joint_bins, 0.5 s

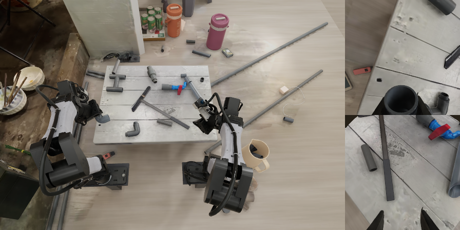R joints -18 56 29 -38 -39 -53, 225 -190 376, 50 50 -71, 71 -71 -1, 45. L joints 19 73 47 -47 17 -6, 260 269 378, 37 -18 -91, 33 -89 31, 33. Camera -178 -49 1177, 47 -3 -88, -3 -100 2

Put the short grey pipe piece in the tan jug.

200 137 109 209 141 153 126 128 128 128 128 128 128 58
